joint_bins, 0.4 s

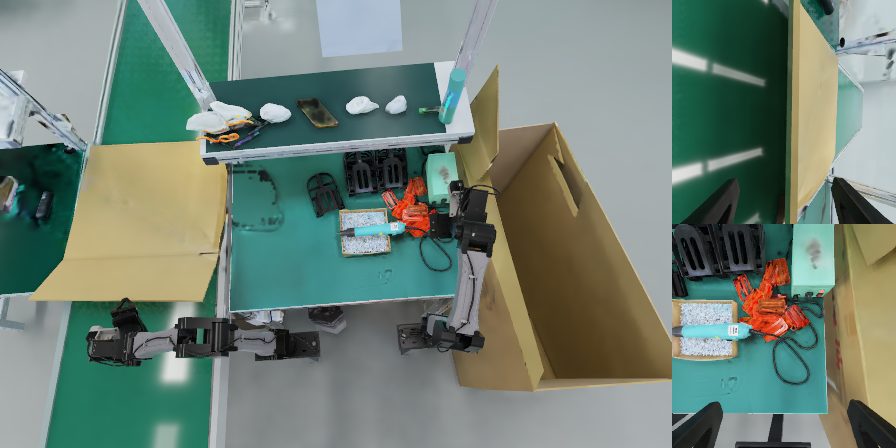R joints -14 77 99 -85 -6 -11, 275 -277 314, 46 1 -89, -1 -100 -2, 92. L joints 90 111 80 -22 51 -29, 132 694 148, 77 37 -52, 56 -1 83, 70. Camera -116 7 1437, 34 3 -94, -7 -100 -5

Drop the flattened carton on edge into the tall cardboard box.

128 128 128 128 128 128 255 119 139 130 145 122 115 176
